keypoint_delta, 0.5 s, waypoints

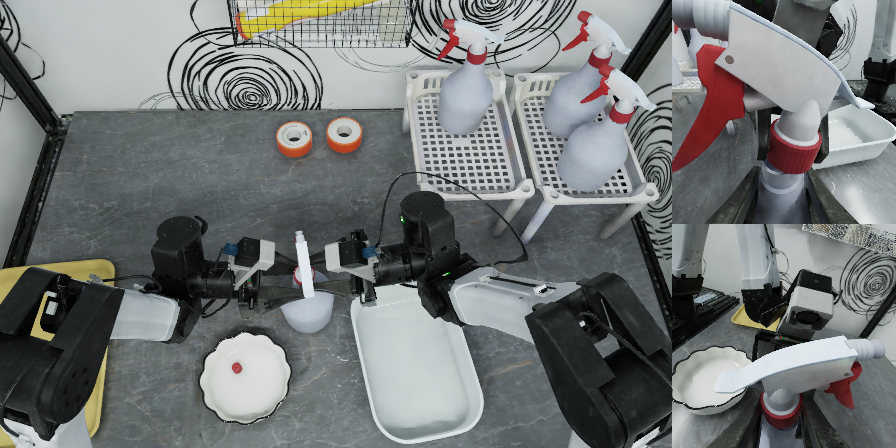R -36 685 309, -98 16 -9, -13 -23 97, 31. L -47 720 316, 100 8 2, 2 1 -100, 36. Camera 845, 0 87 50, 100 0 0

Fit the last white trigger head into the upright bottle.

R500503499498501511501504499 L500501500500501511499503498
